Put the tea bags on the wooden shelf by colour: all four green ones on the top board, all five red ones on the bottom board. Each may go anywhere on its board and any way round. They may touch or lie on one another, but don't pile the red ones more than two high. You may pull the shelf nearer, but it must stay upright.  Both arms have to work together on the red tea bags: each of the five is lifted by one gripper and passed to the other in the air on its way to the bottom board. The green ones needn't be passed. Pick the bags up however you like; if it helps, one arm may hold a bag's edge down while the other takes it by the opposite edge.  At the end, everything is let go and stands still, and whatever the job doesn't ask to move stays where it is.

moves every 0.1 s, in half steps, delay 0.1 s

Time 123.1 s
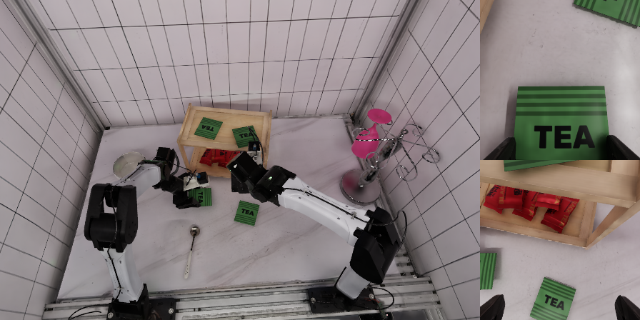C556 R508696362498578563600502501091 L462723367557582508516498401072

R489656447498554500500 L497302512499426512490
R491654447496550498500 L489310509495412510490
R500630464498538494500 L485318511498402500490
R507610480501524490500 L483322513503396492490
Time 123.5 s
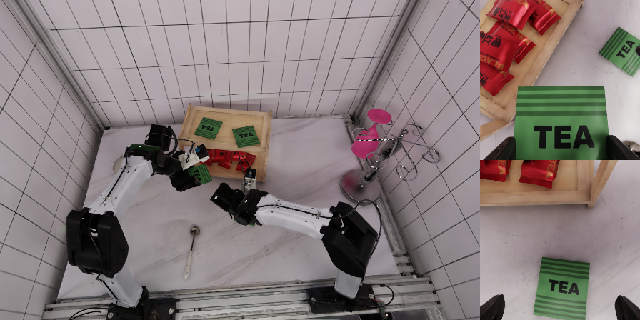C556 R505718353510581558598502481091 L463692371545584530550504413072

R514570493503516490500 L483346517507394484490
R514542499505510490500 L484366525511396479490
R510524501505506490500 L493388546514404477490
R512524499503504486500 L502396564518414475490
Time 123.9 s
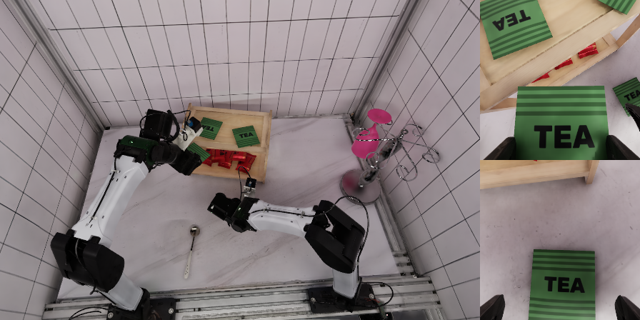C556 R505724353511581558597505475091 L462673375530580551584503446072

R516526495501502484500 L518430595517440481490
R516526495501502484500 L529478612511464489490
R516524495499502486500 L532516622502482496490
R514516495499502488500 L536528623500490498490
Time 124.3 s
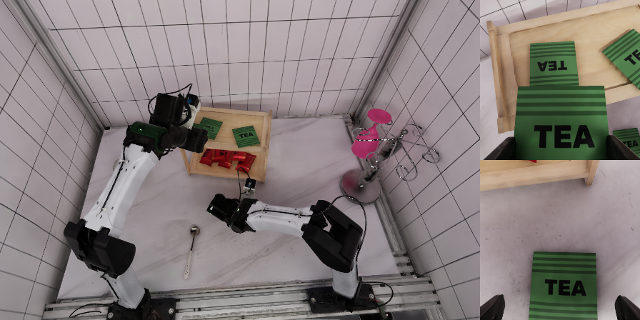C556 R505726353514580559597502475091 L467668391523576561594499466072

R510508497499502492500 L535518608504494498490
R506502496 L532510596506496498490
L520498557506498498490
L510490525
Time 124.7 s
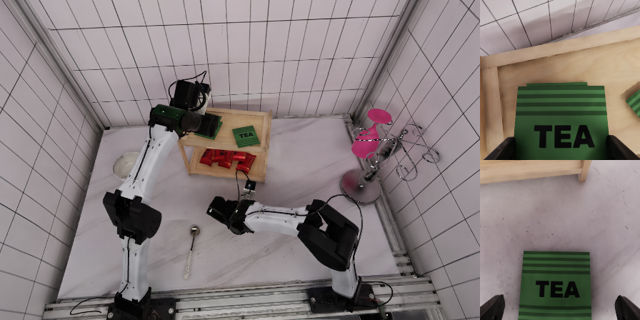C556 R507727352517579559596498474091 L473673409522575562594499467072

L500490496
R496498502 L500478498
R496498502 L502476500506498498490
R496498502 L502474502508498499490
